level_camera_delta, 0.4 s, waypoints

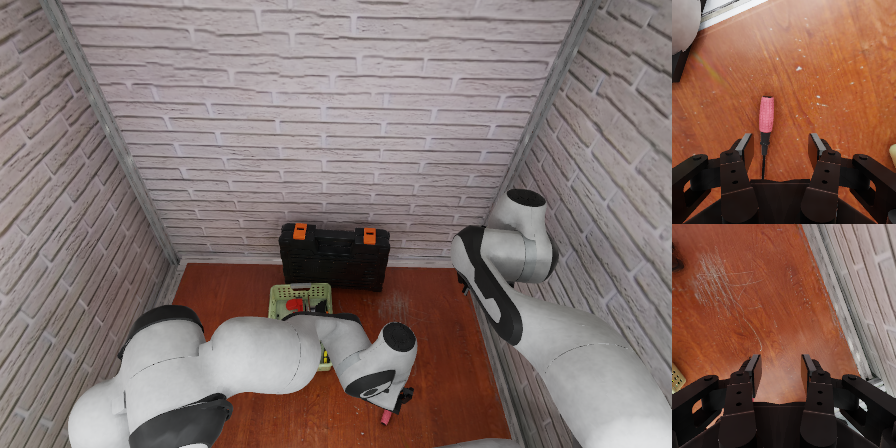R 370 782 505, 1 100 -1, 90 -1 -43, 36. L 143 1017 330, 1 100 -3, -92 2 38, 49. Camera 1157, 1 73 69, 100 -1 0

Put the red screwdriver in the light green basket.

R500500500500500500500 L528577496503508501499
